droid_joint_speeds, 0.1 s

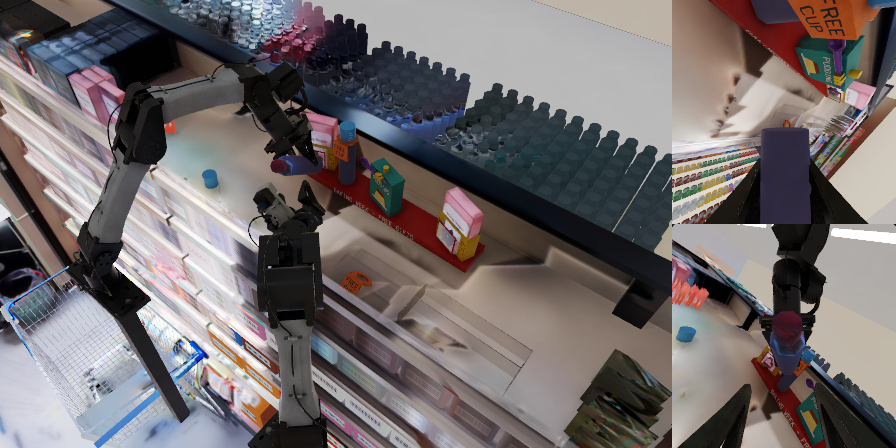R joints 44 116 45 78 0 -36, 367 56 203, 71 69 12, 52 -63 58, 67. L joints -12 127 119 -65 36 -48, 464 107 185, 12 -63 -77, 48 -64 60, 41. Camera -190 -532 1023, 50 42 -75, 64 -77 0

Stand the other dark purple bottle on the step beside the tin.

[0.00, 0.00, 0.00, 0.00, 0.00, 0.00, 0.27, 0.00, 0.00, 0.02, -0.01, 0.01, 0.00, 1.00]
